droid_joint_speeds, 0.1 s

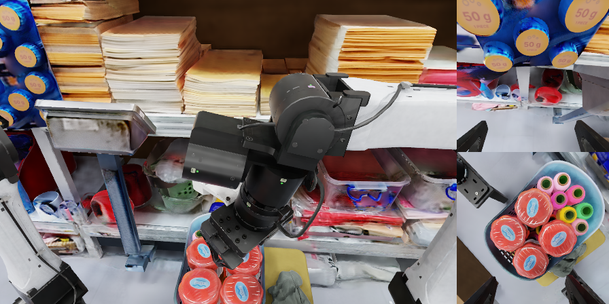R joints 91 87 89 -78 11 43, 27 0 -33, 18 26 -95, 73 -69 -5, 74. L joints 64 91 94 -61 50 47, 278 577 40, 83 -4 -56, -1 -100 6, 95. Camera -246 -4 305, 84 5 -53, 5 -100 -2

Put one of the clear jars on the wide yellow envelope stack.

[0.07, 0.00, -0.39, 0.20, 0.01, -0.01, 0.22, 0.00, 0.00, 0.00, 0.00, 0.00, 0.00, 0.00]
